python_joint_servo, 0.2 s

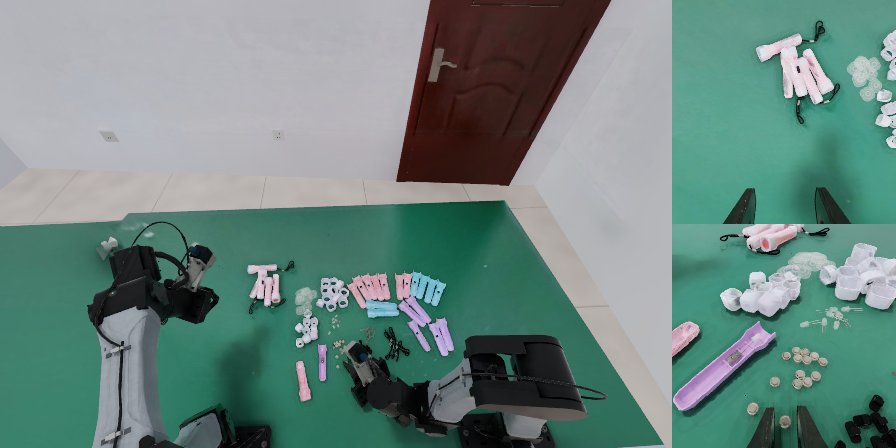R joints 80 105 22 51 35 19, 157 26 19, 69 58 -44, 65 -76 1, 16. L joints 23 63 62 -63 23 38, 254 347 198, 52 -20 -83, -35 -94 0, 39. Camera -93 70 807, 68 -3 -73, -5 -100 0
right.servo_j([1.400, 1.835, 0.387, 0.888, 0.614, 0.331])
right.gripper.move(0.016)
left.servo_j([0.410, 1.104, 1.084, -1.095, 0.401, 0.671])
left.gripper.move(0.039)

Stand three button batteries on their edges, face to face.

right.servo_j([1.399, 1.867, 0.386, 0.916, 0.612, 0.334])
right.gripper.move(0.015)
left.gripper.move(0.040)
